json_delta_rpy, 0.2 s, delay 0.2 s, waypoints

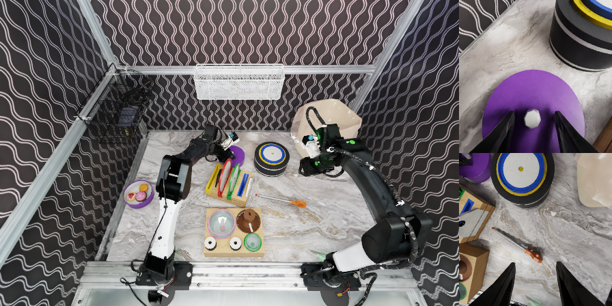R 332 -239 200, 34 16 -93, 27 -96 -7, 52. L 535 63 50, 35 -61 -72, -87 -49 0, 52. Camera -130 56 870, 63 1 -77, 1 -100 -1

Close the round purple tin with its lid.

{"right": {"position": {"x": -0.1, "y": -0.6, "z": 0.2}, "rotation": {"roll": -0.3, "pitch": 0.1, "yaw": -0.1}, "grip": 0.58}, "left": {"position": {"x": 3.7, "y": -2.0, "z": -2.9}, "rotation": {"roll": -0.2, "pitch": 0.0, "yaw": 0.8}}}
